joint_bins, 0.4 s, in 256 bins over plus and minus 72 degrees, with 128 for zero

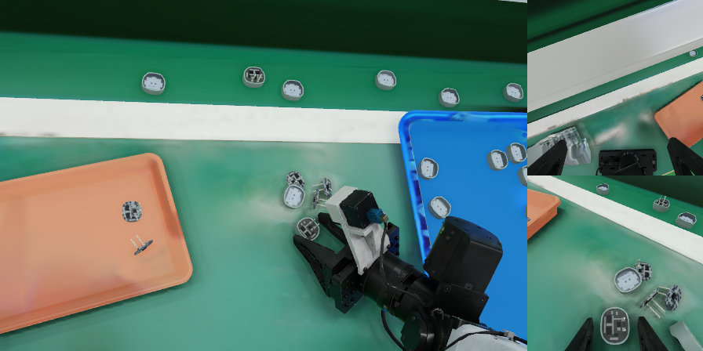R joints 1 85 14 20 -44 -41, 257 -189 16, 44 70 -56, 84 -54 -1, 43. L joints 22 62 90 -92 11 20, 189 353 302, 47 -1 -88, 0 -100 1, 94. Camera 0 1 705, 40 -15 -90, 25 -93 26

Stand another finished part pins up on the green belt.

128 128 128 128 128 128 44 128 128 128 128 128 128 255
